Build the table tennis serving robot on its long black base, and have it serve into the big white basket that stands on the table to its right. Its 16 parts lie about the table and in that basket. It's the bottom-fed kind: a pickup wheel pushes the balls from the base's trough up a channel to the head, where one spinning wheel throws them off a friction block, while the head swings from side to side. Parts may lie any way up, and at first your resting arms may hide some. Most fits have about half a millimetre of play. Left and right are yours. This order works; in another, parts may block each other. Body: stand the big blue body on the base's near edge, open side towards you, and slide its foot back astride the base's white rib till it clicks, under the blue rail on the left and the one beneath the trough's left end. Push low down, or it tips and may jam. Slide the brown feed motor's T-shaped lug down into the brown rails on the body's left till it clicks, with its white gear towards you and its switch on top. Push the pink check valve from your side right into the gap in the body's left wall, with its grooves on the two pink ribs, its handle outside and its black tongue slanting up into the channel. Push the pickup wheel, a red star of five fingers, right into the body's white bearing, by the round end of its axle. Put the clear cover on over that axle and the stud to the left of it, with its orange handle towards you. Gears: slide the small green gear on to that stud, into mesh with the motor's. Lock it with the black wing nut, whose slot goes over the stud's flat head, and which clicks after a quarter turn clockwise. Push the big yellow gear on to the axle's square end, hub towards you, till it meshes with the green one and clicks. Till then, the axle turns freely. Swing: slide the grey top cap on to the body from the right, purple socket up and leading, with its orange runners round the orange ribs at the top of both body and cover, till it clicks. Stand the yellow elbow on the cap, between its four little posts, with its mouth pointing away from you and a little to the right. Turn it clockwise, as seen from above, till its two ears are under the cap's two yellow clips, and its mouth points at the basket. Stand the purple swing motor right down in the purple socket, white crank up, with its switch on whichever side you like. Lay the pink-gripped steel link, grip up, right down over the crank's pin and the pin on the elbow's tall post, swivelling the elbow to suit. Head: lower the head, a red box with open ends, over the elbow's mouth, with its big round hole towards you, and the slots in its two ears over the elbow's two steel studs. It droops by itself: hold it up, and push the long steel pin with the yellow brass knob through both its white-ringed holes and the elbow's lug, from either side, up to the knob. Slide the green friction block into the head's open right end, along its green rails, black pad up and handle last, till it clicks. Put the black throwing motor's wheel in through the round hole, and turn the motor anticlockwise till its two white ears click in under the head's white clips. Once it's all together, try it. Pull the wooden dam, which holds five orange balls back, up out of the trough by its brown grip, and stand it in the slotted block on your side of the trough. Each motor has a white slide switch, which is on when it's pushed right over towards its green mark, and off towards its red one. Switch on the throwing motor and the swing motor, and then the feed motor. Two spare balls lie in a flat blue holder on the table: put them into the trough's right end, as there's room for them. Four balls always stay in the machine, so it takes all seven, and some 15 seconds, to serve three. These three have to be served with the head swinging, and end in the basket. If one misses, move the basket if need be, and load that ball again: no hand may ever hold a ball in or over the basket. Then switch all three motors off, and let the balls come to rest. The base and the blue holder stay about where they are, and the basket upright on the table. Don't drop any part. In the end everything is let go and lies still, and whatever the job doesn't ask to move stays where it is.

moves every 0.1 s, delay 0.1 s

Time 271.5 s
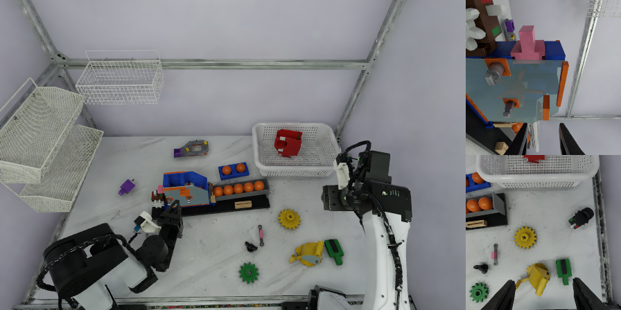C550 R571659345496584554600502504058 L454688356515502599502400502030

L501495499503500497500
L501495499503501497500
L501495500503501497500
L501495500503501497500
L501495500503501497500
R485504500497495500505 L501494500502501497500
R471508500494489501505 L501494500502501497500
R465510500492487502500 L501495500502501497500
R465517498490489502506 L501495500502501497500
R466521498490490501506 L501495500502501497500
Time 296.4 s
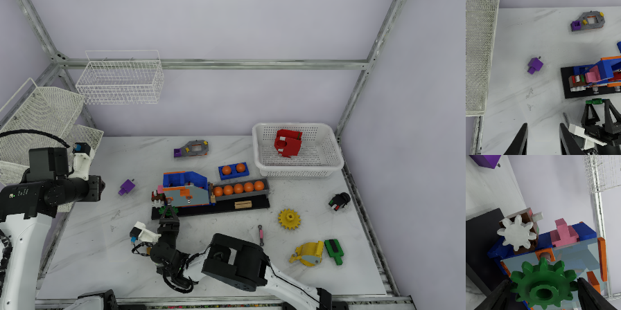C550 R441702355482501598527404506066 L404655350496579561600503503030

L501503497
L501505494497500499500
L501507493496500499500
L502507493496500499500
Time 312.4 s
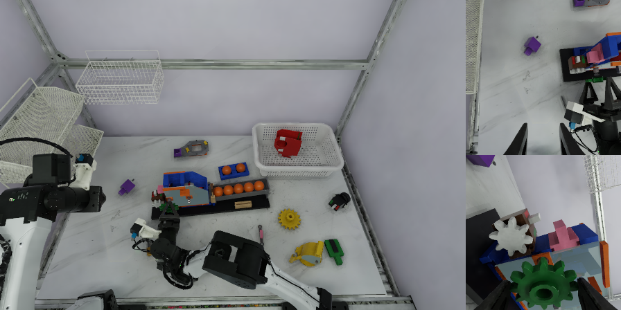C550 R440701357482501598527404506067 L405661342498586550600501503031

hold
hold
hold
R502501500
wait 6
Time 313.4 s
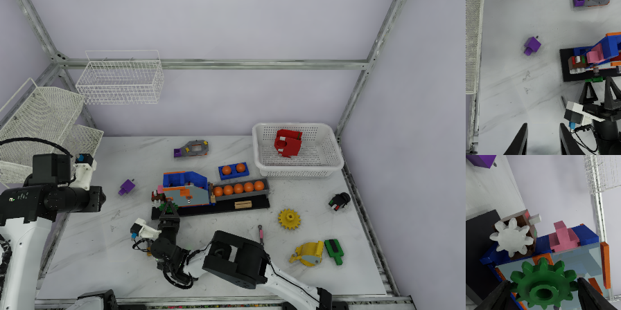C550 R440701358482501598528404506067 L405661342498586550600501503031

hold
hold
hold
hold
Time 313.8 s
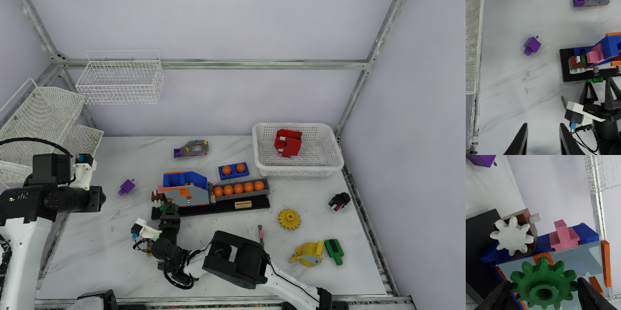C550 R441701357482501598527404506067 L405661342498586550600501503031

hold
R500500503
R499499505
R499499507
R498499508
R497499506
R497499505
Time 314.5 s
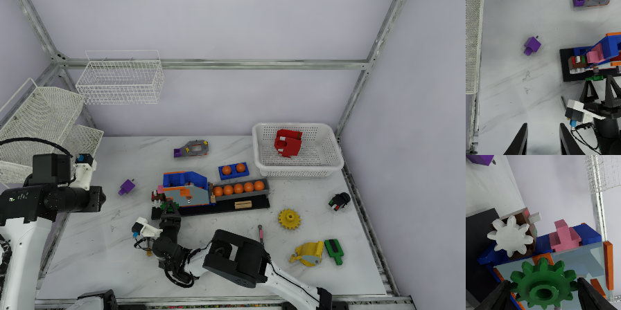C550 R441701359481501598527404506067 L405661342498586550600501503031

R498498505
R499498504
R499498504
R499498504
R499498504
R499498504
R499498504
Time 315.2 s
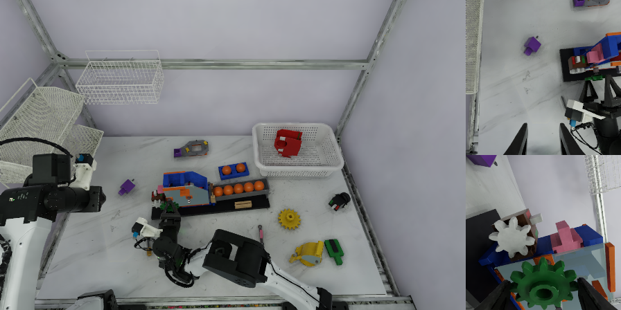C550 R441702359481501598527404506067 L405661342498586550600501503031

R499498504
R499499503
hold
hold
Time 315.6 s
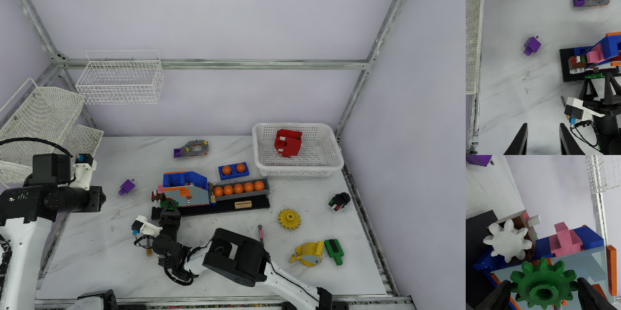C550 R440701360482500598528404506067 L405661342498586550600501503031

R499500498
R499500498
R499499498
R499499498
hold
R499500498
R499499498
hold
R499499500
R499499501
R499499502
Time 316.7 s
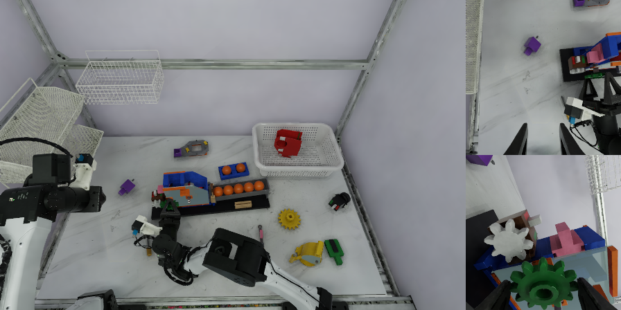C550 R440701360482501598527404506067 L405661342498586550600501503031

R499499503
R499499503
R499500504500499500490
R499500502
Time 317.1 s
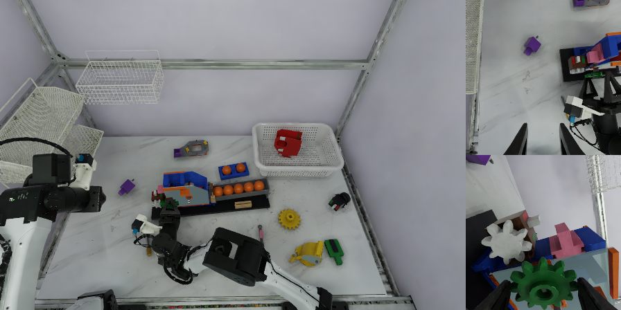C550 R440701361482501598527404506067 L405661342498586550600501503031

hold
hold
hold
R499500504
R499500506
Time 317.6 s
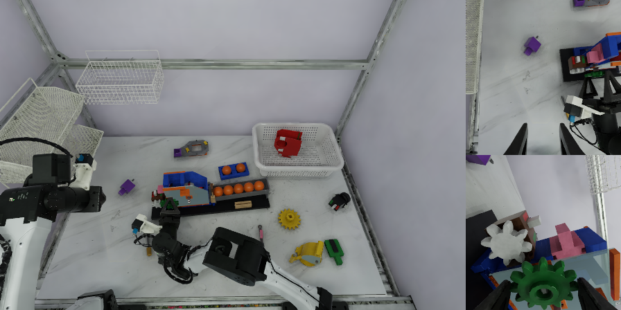C550 R440701362481501598527404506067 L405661342498586550600501503031

R499500507
R499500508500501500490
R499500505
R499500503
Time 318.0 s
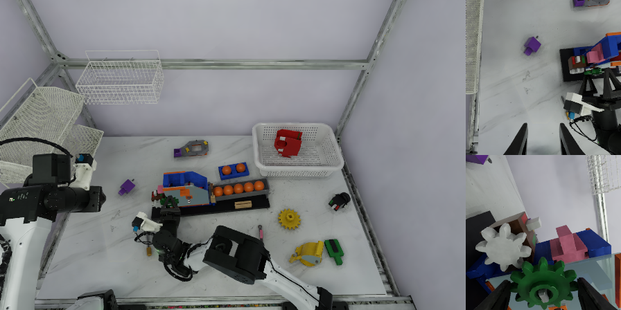C550 R440701364482501598527404506066 L405661342498586550600501503031

hold
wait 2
R500499501
R500499503
R499500505
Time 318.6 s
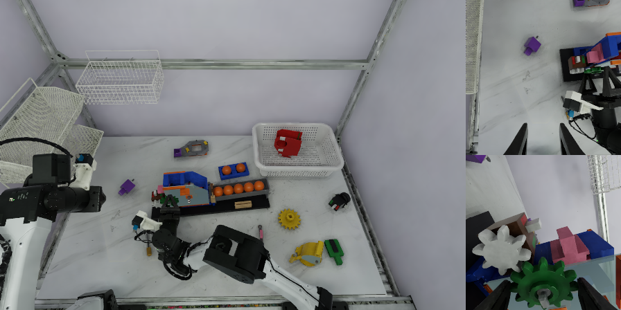C550 R440701364482501598527404506067 L405661342498586550600501503031

R499500507
R499500505
R499500503
hold
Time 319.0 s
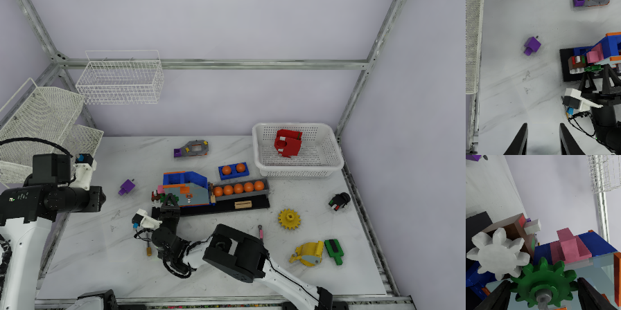C550 R440701366483501599527404506067 L405661342498586550600501503031

hold
R499500501500499500522
R499500501500499500522
R500500501500499500520
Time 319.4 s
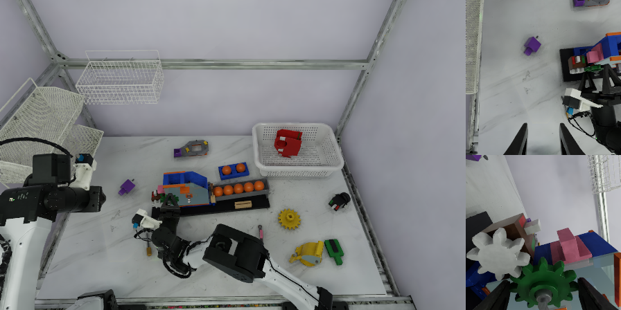C550 R440701366483501598527404506077 L405661342498586550600501503031

hold
hold
hold
hold
hold
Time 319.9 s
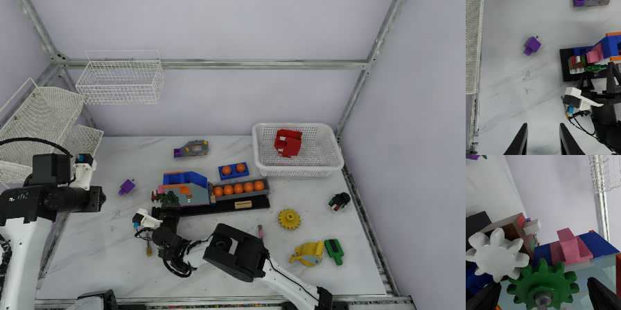C550 R440701366483501598527404506087 L405661342498586550600501503031

hold
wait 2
R502499492
R504498485500501501500
R505497486
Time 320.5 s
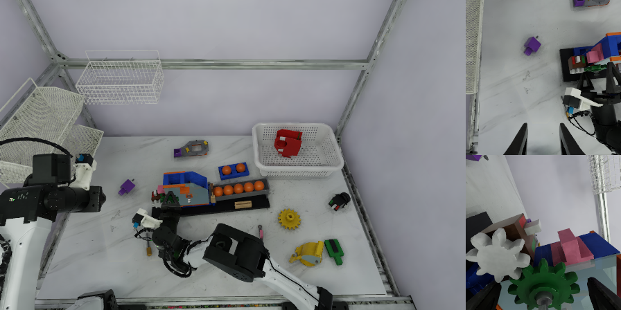C550 R440703366482502598525403506087 L405661342498586550600501503031

R504492483501501503500
R504487483502501505500
R505487484502501504500
R504484489502502505500
